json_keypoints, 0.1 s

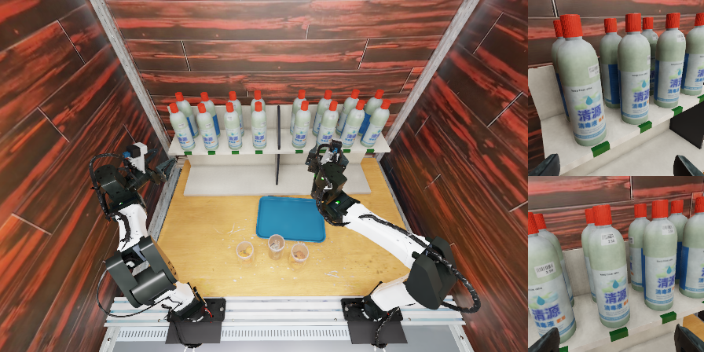R 426 -155 383, 96 -29 6, -28 -96 -9, 80. L 417 419 369, 86 -51 3, -51 -86 -8, 81. Camera -107 63 902, 63 1 -78, 0 -100 -1
{"right": {"points": [311.4, -120.9, 375.7, 440.3, -107.5, 387.5, 411.9, -203.4, 378.5]}, "left": {"points": [314.3, 480.1, 364.5, 391.7, 375.5, 364.7, 442.9, 461.9, 372.4]}}

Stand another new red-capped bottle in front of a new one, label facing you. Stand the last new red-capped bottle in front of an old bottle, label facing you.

{"right": {"points": [310.5, -118.4, 355.6, 439.7, -102.2, 354.1, 412.4, -199.5, 355.1]}, "left": {"points": [314.9, 481.0, 346.2, 394.1, 377.6, 346.8, 444.2, 465.5, 344.3]}}
